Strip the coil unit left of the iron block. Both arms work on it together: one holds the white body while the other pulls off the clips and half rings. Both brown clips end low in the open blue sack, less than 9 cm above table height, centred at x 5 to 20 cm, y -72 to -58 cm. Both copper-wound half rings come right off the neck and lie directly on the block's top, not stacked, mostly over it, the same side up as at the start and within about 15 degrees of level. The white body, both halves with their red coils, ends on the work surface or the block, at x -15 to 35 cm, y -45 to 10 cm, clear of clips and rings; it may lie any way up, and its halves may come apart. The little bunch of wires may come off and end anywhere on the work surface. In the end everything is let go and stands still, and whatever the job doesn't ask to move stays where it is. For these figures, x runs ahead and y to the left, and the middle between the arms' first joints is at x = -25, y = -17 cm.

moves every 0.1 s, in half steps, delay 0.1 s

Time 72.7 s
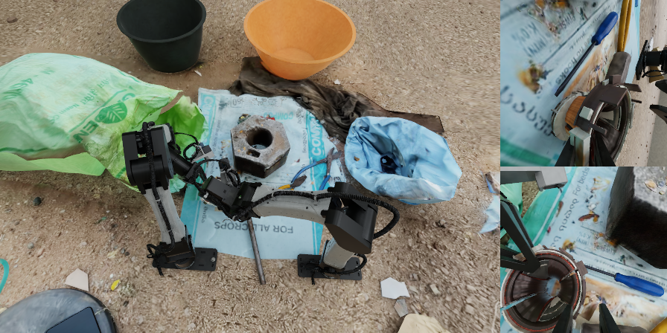C559 R489700348485575565596496527024 L470711353573560467546421458017

R490520514
R492522511
R492524511
R494526511
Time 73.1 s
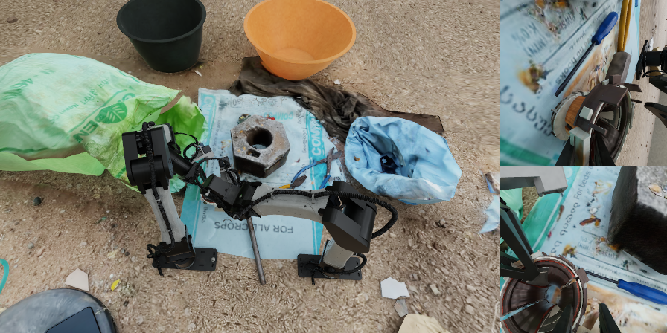C559 R488701350484574565596497528024 L470711353573560467546421458017

R494526511
R493524509
R495520507
R494516503
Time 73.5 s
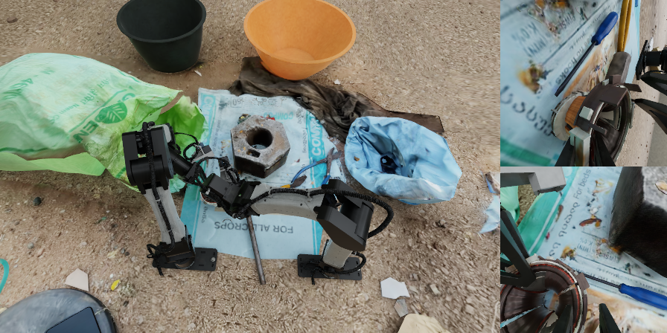C559 R488703352484574565596497528024 L470711353573560467546421458017

R496514503
R496514501
R498514500
R498514500
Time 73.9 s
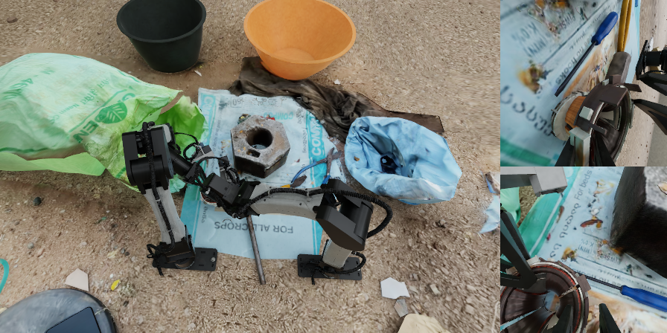C559 R488703352483574565596497528024 L470711353573560467546421458017

R498514500
R498514500
R498514500
R498514500
R498512500
R500506500
hold
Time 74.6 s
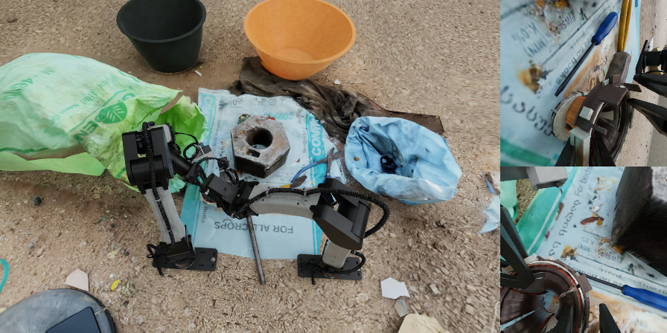C559 R488705352484575565596497528024 L470711353573560467546421458017

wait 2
R500502502
R503504504
R502504502
hold
R500502500500498500495
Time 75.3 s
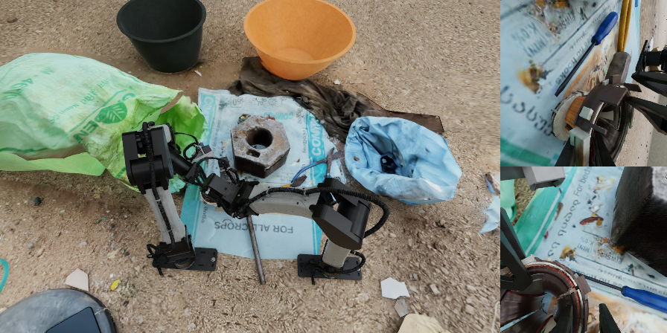C559 R488706352484575565596497528024 L470711353573560467546421458017

R498500500500498500495
R500500500500498500490
R498498500500500500490
R500498500500500502492
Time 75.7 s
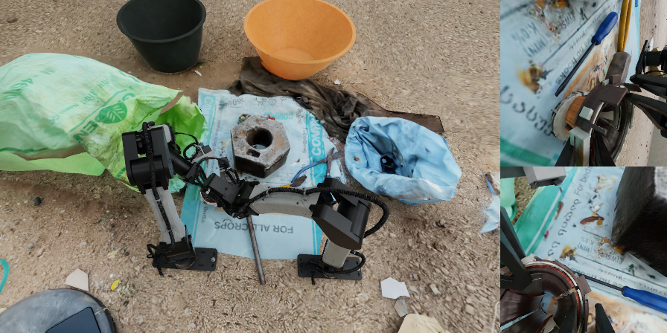C559 R488706352483575564596497529012 L470711353573560467546421458017

R500498500500500500494
R502500500500500500495
R506500501502502498495
R504500499
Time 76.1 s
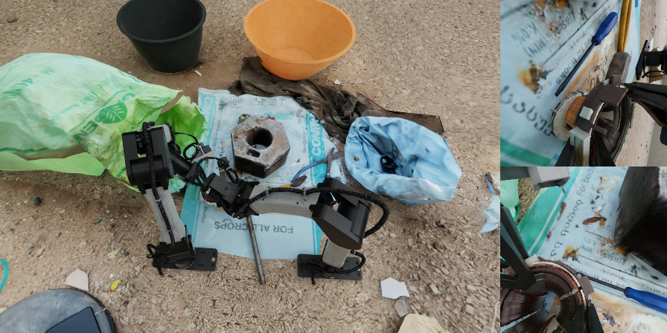C559 R487706352482575564595497530003 L470711353573560467546421458017

hold
hold
hold
R502500500500502500505
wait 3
R512498510
R523498519
R530496528
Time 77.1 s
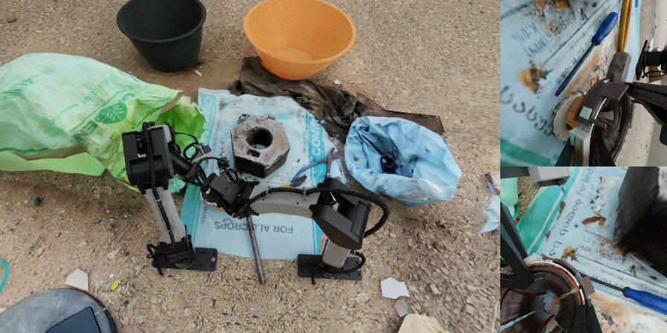C559 R487706352482575564595497530002 L470711353573560467546421459017

R540494535
R545474532
R549454529504506497500
R551428517507510495500
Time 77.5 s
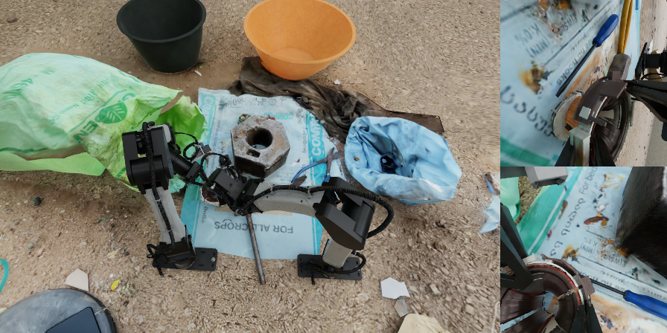C559 R488706354478577560594501534002 L471711354574559469546421459017

R553402502507510495500 L495500495
R546398499509512495500 L493502491499504504500
R530384487510510501500 L495500493
R524388472508508501500 L495500495495500505500
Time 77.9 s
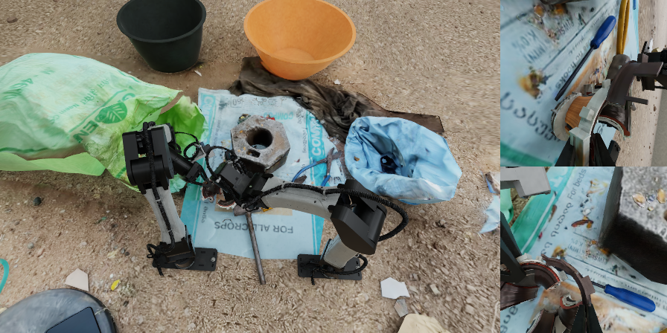C559 R493697354481576562595499531002 L471711354574560468544422456017

R530400467506508499500 L495500495495500505500
R548408481508522497500 L495500495495500505500
R571416502509536495500 L495500495495498505500
R568434510509536495500 L495500495495498505500
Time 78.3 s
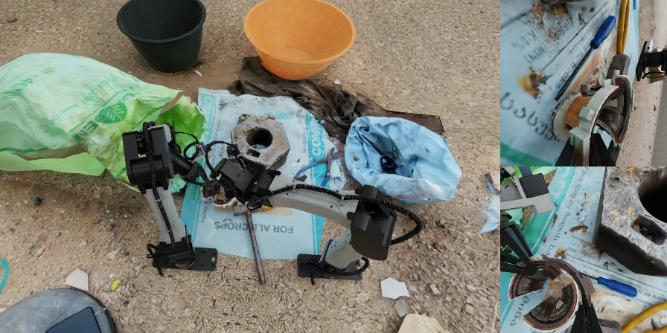C559 R497687352486576563597497525002 L471711354574560468544422456017

R580438519509540495500 L495500495495498505500
R589434527509544495500 L495500495495498505500
R583434530512540496500 L495500495495500505500
R590434531514542496500 L495500495495500505524
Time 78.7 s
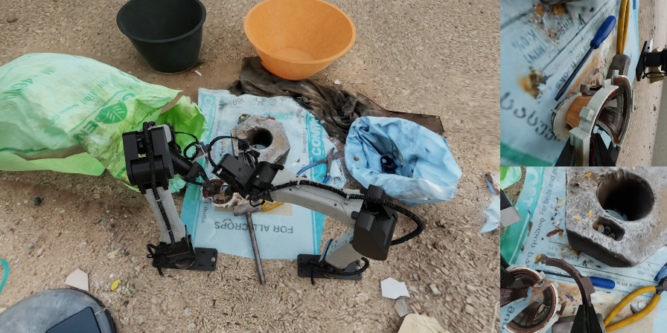C559 R505684354498576564599494510002 L471711354574560468544422456017

R595440528511544494500 L495500495494498503524
R584440524512538496500 L497498496496498503515
R589440527514542496500
R593446527511544494500
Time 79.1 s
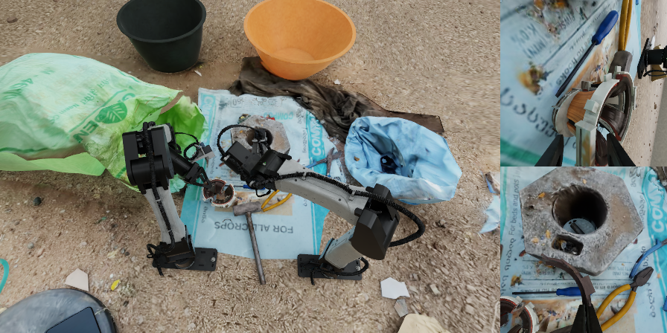C559 R516680360512575565599493490002 L470711353572561467545422456040

R584450522511538494500
R588456523511540490500 L491484505
R592466523510542488500 L481470511
R582468520508536489500 L480468513
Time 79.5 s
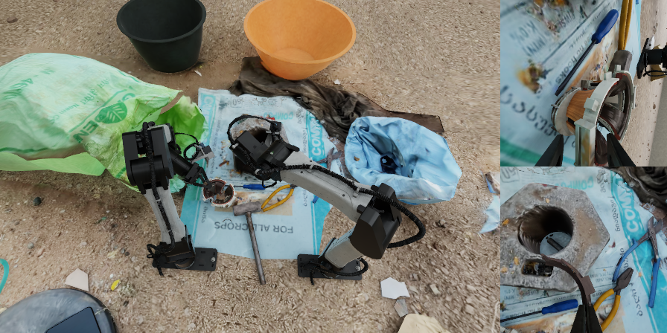C559 R526677364523573564596493473002 L470711353573560466545422458040

R588474523508540489500 L484466515507500507500
R588480523508540487500 L491466507514502512500
R580480520506536487500 L493468505516502512500
R584480522506538487500 L499470504521502519500
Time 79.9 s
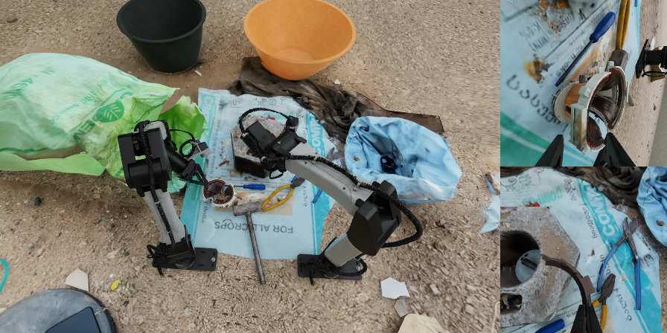C559 R537677369537572559589492455002 L467706354571563469548424456040

R586478524508540487500 L506476499524502525500
R580478520508536487500 L508484499522500523500
R584480520506538485500 L505494505524492525500
R586478520506540485500 L498506512522482525500
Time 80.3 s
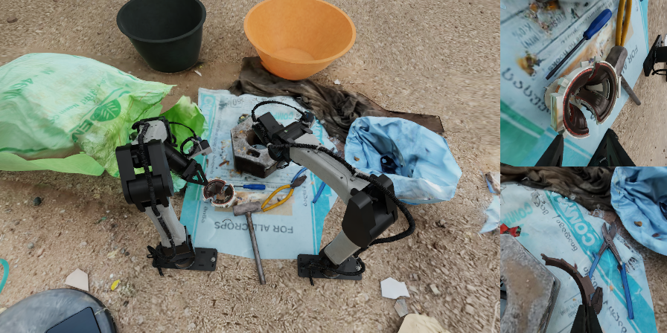C559 R548678374548571552579491439002 L468700351564573475555434449040

R577476517506536485500 L494512517519480521500
R585478516506538485500 L493510521519474521500
R587480515504538485500 L491510524519468521500
R577480513504534485500 L493512523517470520500
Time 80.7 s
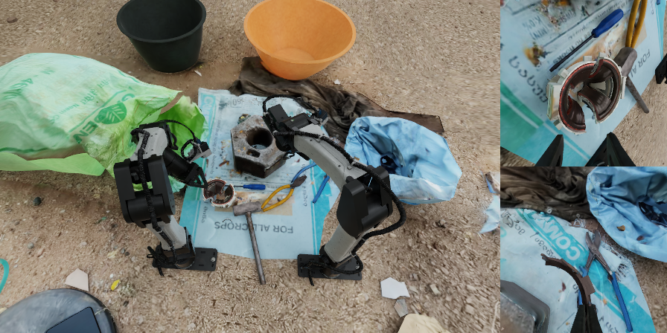C559 R559679378558569543566491425002 L468700349558580484566442452040

R582484510504538483500 L492508526516466516500
R584488508502540484500 L492508527514462514500
R573486503502534484500 L492510526512466510500
R583492500502536484500 L490506528511462508500
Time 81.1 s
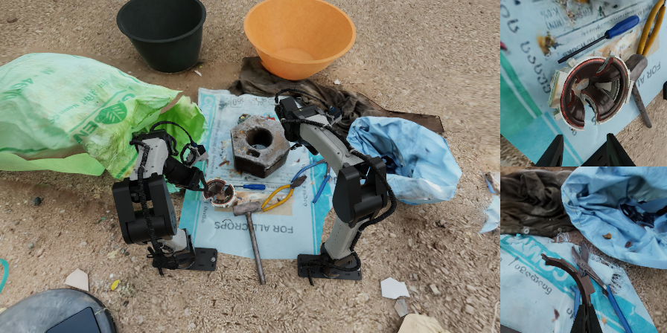C559 R570681382567567532550491414002 L467700346553584494577448463040

R584496496501538482500 L490506528511458506500
R570492496500532484500 L490504528511464506500
R576498493499536482500 L490502528511460506500
R579502488499538482500 L488502530511456504500
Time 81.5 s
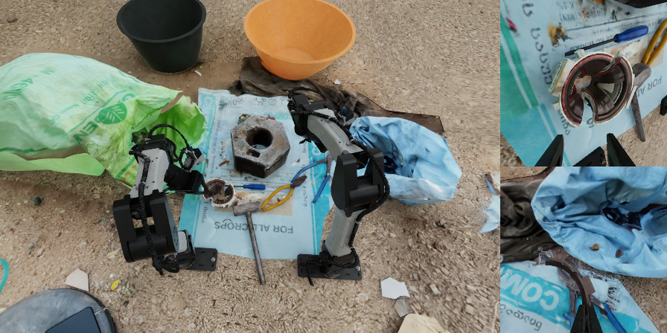C559 R582686384573565518531491405003 L467700344551586502584451479040

R569496488500534484500 L490504530511462504500
R577502485498536484500 L488500530511460504500
R578504482497538482500 L488500530511456504500
R566500484497532482500 L488500530511460504500
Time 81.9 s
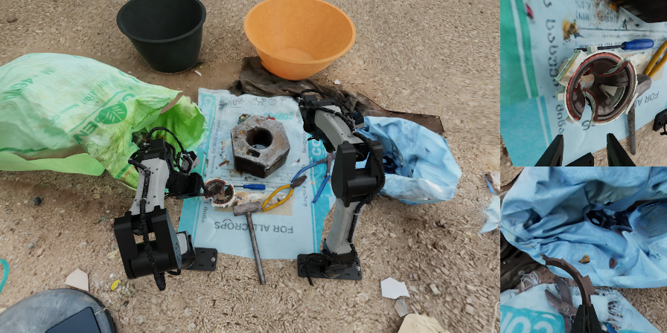C559 R592690385576564506515492401003 L467701342549587509587452494040

R572506479495534482500 L490498530511458504500
R573508477493536483500 L493498531511454504500
R560500481494530485500 L493498531511462504500
R563506476492522485500 L495496531510458502500
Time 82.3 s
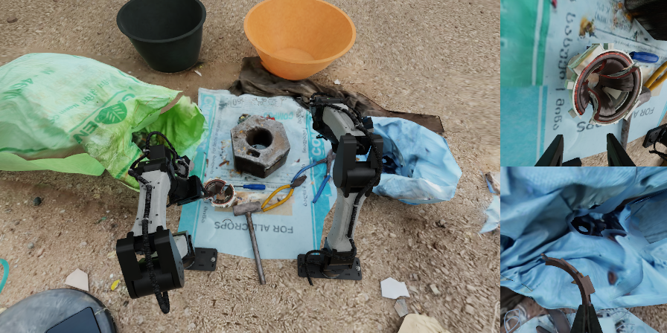C559 R604697384578562491493494400003 L467701339544588517587453515040

R562510471490514485500 L496494531509454503500
R568518470490510485500 L500496526509448503500
R573532471490508485500 L500492526510444502500
R573538475490506485500 L498492531514440498500
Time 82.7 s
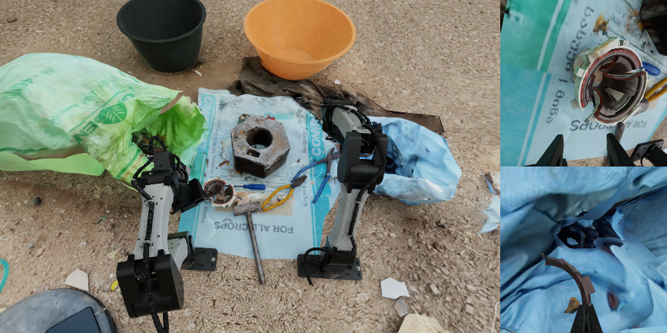C559 R613702381577561483484494402003 L468702336539589523582455535040

R566538482490504485500 L499492533516440496500
R549524489490500487500 L496490539516454496500
R543518490490500487500 L496486543519460493500
R539514490490498487500 L497484547523464491500
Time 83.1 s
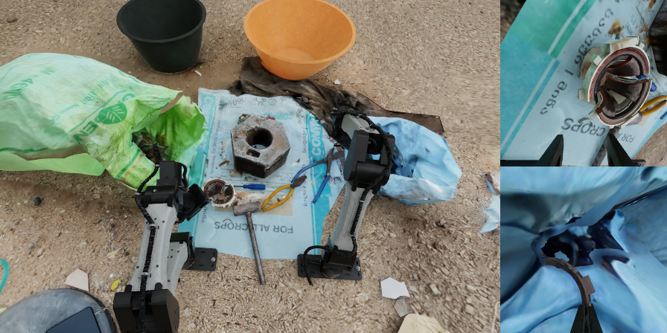C559 R621708379578560481480495402003 L469702333535589531571454553040

R538514486488500488500 L500486542525468490500
R536514485486500488500 L501482544525474492500
R526506486486500490500 L501478548523482494500
R516498487486498490500 L503480546523474494500
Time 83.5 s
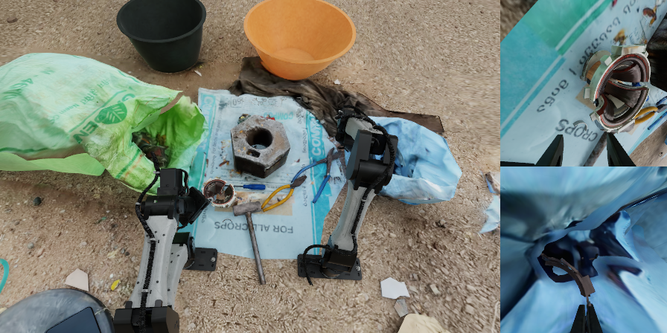C559 R625711378578559480478495403003 L469703332534587536563450560040

R508492489486496490500 L504480542527466492500
R506490487486496490500 L502480542525470494500
R506490485486498490500 L501474544526466496500
R506490485487498492500 L503476544520462497500
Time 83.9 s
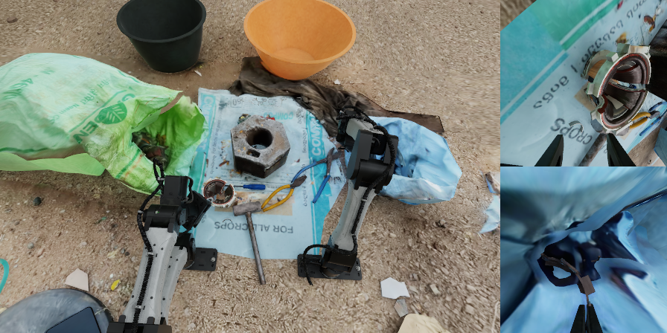C559 R626712379578559480478496402003 L470704331531585542554448566040

R506488487487498492500 L506478542520456497500
R506488487487498492500 L504476542521450495500
R506488487487498492500 L499474549521456495500
R506488487487498492500 L496470553523464494500
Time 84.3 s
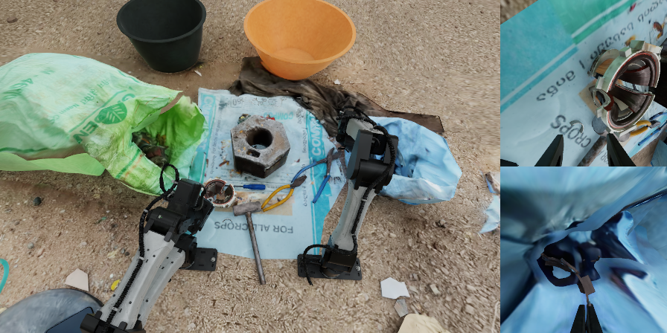C559 R626712379578559480478496402003 L472705329524587543547450573040

R506488487487498492500 L496468553523472493500
R504490487487498492500 L503468550523482493500
R502492488487498494500 L509468549523488493500
R501496490490498498500 L511468547523492494500
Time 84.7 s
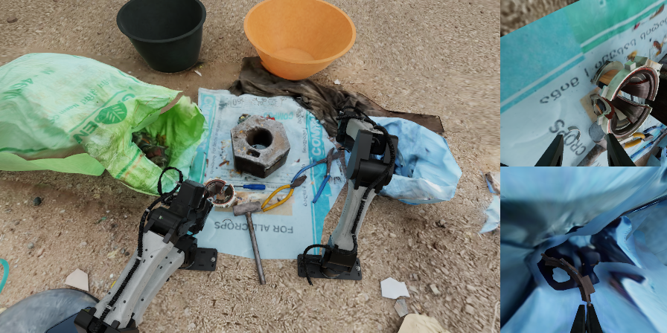C559 R627711378580556479479494403003 L470706330519587546540450577040

R499496490492498499500 L513468547523494494500
R499496492494500499500 L513468547523496494500
R499496490494500499500 L513468547523496493500
R499498490494500499500 L513468547523498493500
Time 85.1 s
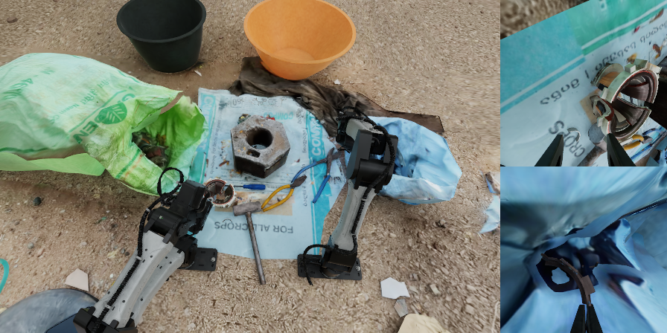C559 R627711378581555479479493402003 L470706330519587546539450577040

R497498490494500501500 L515468546523498493500
R497498490494500501500 L515468546523498493500
R497498492494500501500 L517468544523498493500
R497498492494500501500 L517468544523498493500
